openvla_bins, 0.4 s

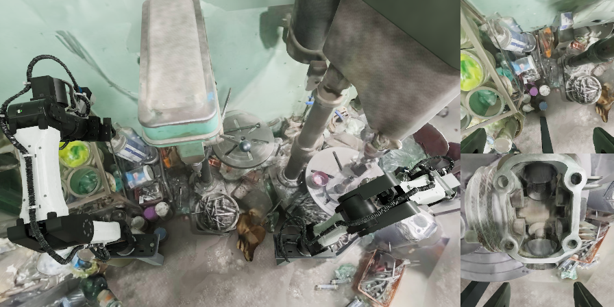R 539 174 858, 5 32 94, 94 30 -16, 56. L -403 -63 745, 1 6 100, 100 0 -1, 94. Camera 914, 1 -50 -87

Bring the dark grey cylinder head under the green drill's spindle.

129 130 135 128 128 128 153 128 128 128 128 128 128 255
